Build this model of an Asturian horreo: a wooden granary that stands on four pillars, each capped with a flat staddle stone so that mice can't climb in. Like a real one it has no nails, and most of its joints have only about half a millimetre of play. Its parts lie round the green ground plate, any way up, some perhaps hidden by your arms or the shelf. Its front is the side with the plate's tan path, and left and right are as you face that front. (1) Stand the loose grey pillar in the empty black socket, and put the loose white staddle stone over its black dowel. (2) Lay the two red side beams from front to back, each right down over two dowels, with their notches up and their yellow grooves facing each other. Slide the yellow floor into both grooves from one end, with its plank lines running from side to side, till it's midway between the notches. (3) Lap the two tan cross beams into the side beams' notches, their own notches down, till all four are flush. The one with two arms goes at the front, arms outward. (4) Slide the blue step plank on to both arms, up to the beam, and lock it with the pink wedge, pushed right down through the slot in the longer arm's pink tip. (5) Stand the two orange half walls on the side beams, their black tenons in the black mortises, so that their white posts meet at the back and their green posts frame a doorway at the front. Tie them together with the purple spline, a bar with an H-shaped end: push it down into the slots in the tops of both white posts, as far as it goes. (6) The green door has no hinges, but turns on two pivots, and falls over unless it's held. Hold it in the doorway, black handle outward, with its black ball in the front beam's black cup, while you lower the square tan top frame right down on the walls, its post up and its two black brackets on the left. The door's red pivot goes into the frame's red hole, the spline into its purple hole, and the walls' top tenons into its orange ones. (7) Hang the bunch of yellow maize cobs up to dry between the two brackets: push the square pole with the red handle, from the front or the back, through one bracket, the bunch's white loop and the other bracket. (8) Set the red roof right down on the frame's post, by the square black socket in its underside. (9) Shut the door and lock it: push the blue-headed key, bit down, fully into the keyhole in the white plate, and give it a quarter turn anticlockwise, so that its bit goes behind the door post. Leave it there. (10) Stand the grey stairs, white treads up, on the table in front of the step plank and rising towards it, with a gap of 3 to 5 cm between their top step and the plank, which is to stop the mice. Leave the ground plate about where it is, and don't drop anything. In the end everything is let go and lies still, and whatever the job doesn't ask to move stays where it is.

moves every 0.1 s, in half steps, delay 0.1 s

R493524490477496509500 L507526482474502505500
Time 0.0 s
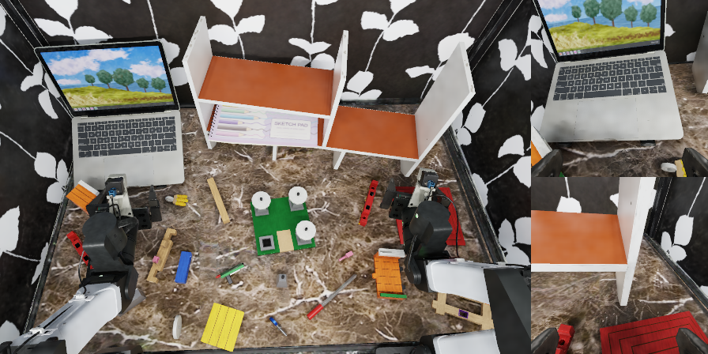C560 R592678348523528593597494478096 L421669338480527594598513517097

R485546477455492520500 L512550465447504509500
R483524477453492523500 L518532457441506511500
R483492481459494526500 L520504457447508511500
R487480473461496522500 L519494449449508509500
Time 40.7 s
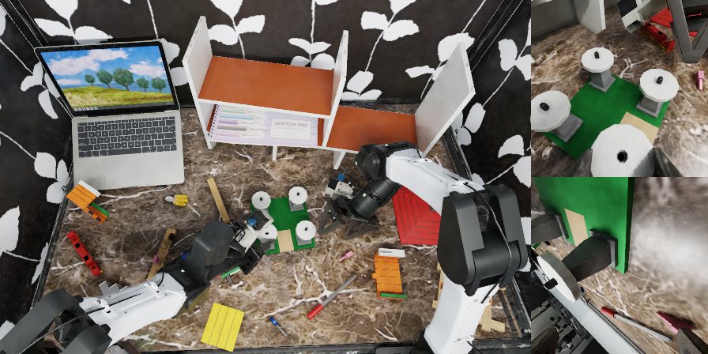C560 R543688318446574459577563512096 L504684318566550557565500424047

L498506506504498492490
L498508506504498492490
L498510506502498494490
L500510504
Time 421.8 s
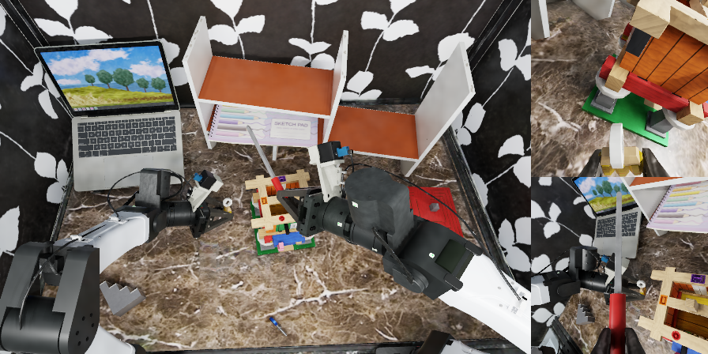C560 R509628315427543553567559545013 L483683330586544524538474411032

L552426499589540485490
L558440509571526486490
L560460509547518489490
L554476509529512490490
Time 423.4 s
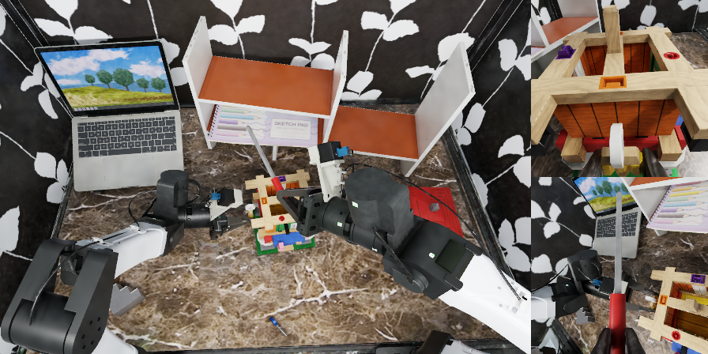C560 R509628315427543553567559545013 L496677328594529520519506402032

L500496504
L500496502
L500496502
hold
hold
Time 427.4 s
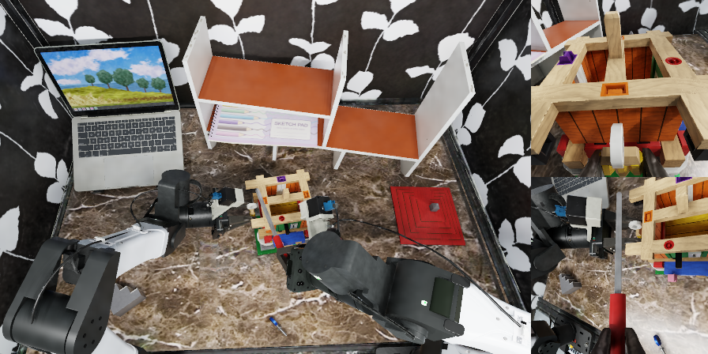C560 R510643290446571546584551520013 L497676328594528520519506402032

R549532441504530460490
R537538450517530453490
R526544457527528447490
R502546470533520452490
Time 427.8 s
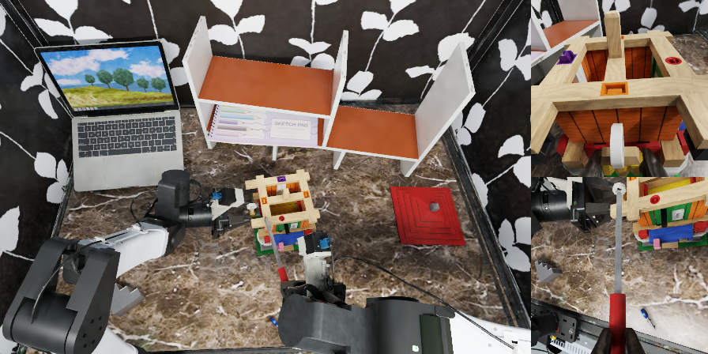C560 R510649276462578550593534517013 L497676328594528520519506402032

R489544483534514458490
R498524504528512471490
R493518510523508477490
R489518509521506479490
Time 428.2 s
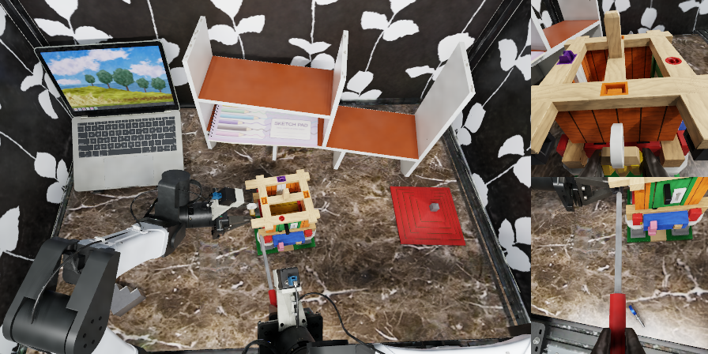C560 R506657272476577559597517517013 L497676328594528520519506402032

R482524507521504477490
R482534507519502475490
R487528511517502479490
R489520515515502485490
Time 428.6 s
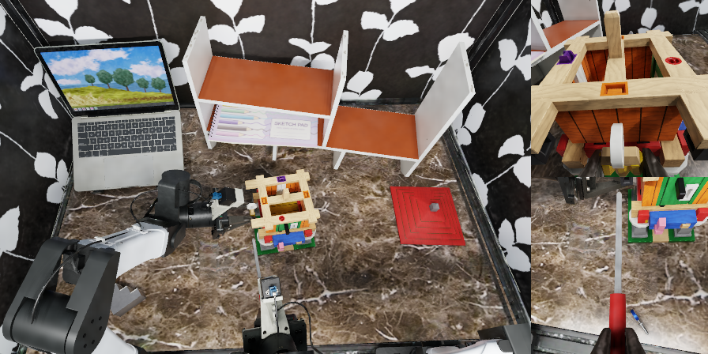C560 R501664271483576562598507518013 L497676328594528520519506402032

R495506514515502491490
R501506518512502493490
R505506522510500493490
R509508523511500491490
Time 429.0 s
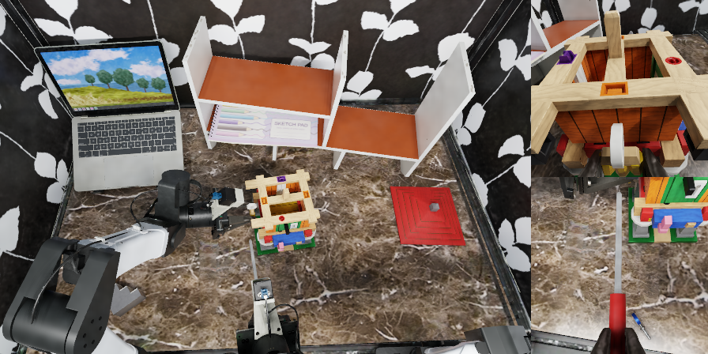C560 R499665271483575563598508518013 L497676328594528520519506402032

R517512525511500489490
R523514527511500487490
R524512529511502487490
R528508530511504487490
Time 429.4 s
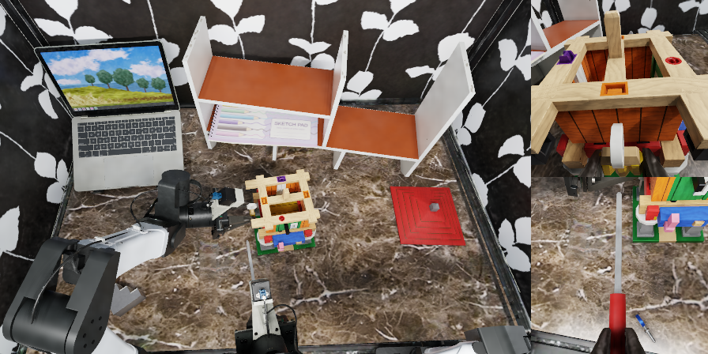C560 R499668272482575563598507519013 L497676328594528520519506402032

R530506530511504487490
R531504528511504487490
R529500528511502487490
R525494523511502489490
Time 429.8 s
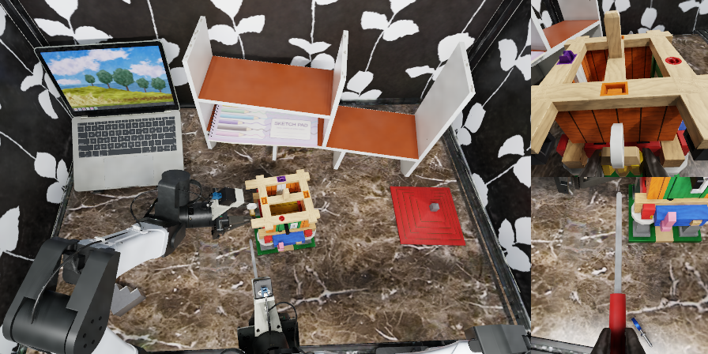C560 R500670273484575564598506518013 L497676328594528520519506402032

R523494521511502489490
R523492521509502488490
R523492521509502488490
R521494519509502490490
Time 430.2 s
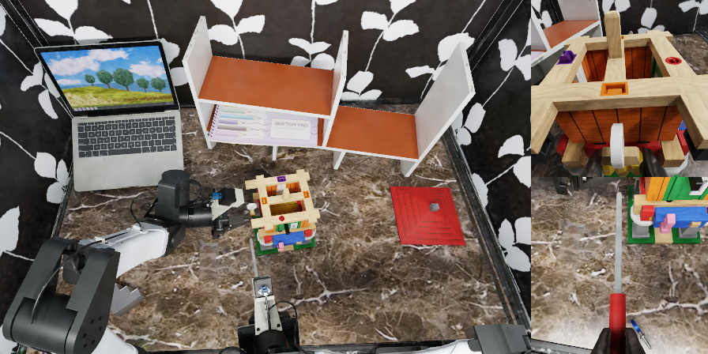C560 R500669274484575565598505518013 L497676328594528520519506402032

R517494513506500492490
R514496505504500494490
R508496502
R504498500
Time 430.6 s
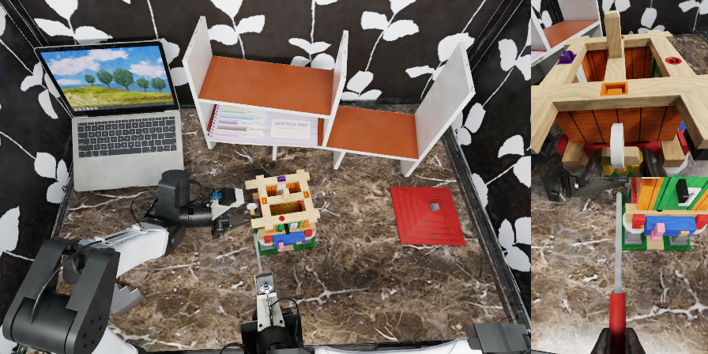C560 R502669275487573567598501518013 L497676328594528520519506402032

hold
hold
hold
R498498500508500502490
R498498500516500505490
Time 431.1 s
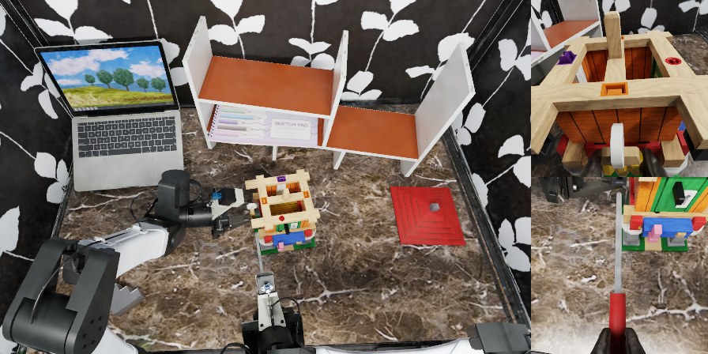C560 R503669276488573568598500518013 L497676328594528520519506402032

R498498500516500505490
R494498498510500507490
R488494495506500508490
R488496495502500508490
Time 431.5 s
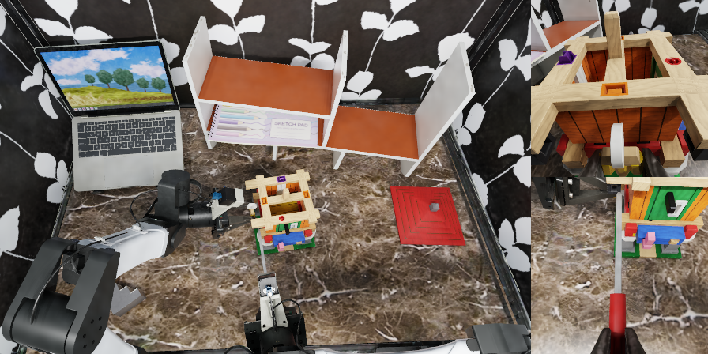C560 R504669277488569572598498518013 L497676328594528520519506402032

R490498493502500506490
R490498491500500506490
R492500494
R494500496
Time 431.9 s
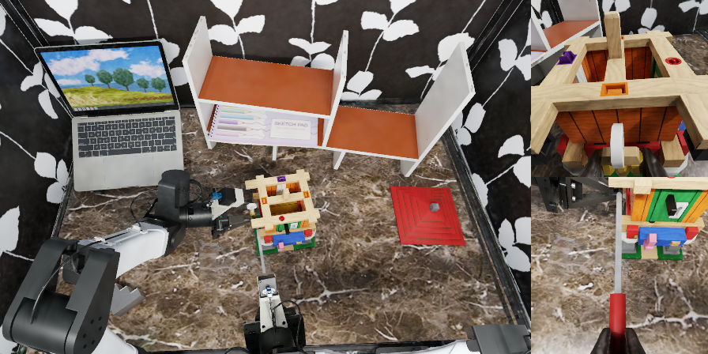C560 R503668276487568572598500518013 L497676328594528520519506402032

R496500498
hold
hold
hold
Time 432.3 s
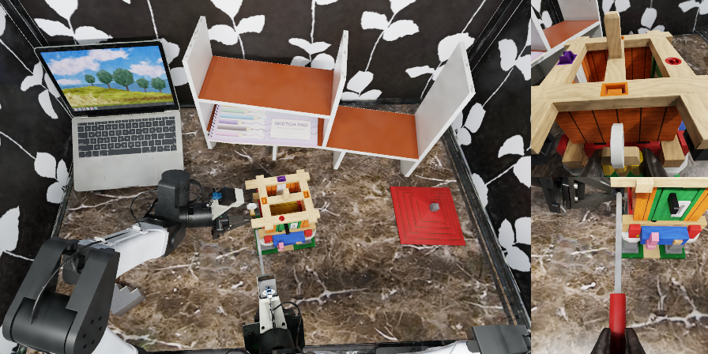C560 R503668276486568572598501517013 L497676328594528520519506402032

hold
R498500500
R498500502
hold
hold
hold
hold
hold
R496500502
R496498504
R496498502
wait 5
